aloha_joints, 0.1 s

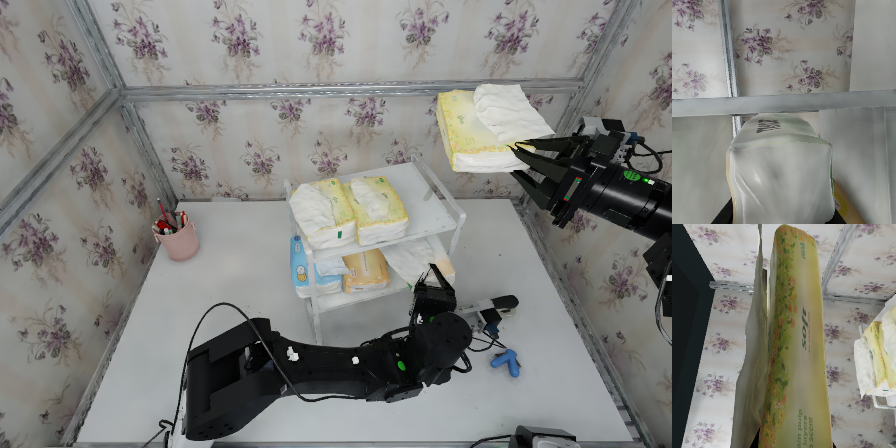R joints -5 62 96 -33 -54 85, 246 -188 548, 65 76 1, 8 -6 -100, 20. L joints -75 115 77 31 -64 84, 278 -146 244, 98 -18 -5, -5 2 -100, 37. Camera -115 23 807, 69 2 -73, 1 -100 -1
[-1.314, 2.010, 1.348, 0.544, -1.123, 1.467, 0.39, -0.085, 1.087, 1.672, -0.582, -0.946, 1.477, 0.22]

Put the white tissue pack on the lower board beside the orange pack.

[-1.291, 2.058, 1.326, 0.639, -1.118, 1.475, 0.00, -0.107, 1.168, 1.664, -0.749, -1.088, 1.189, 0.00]
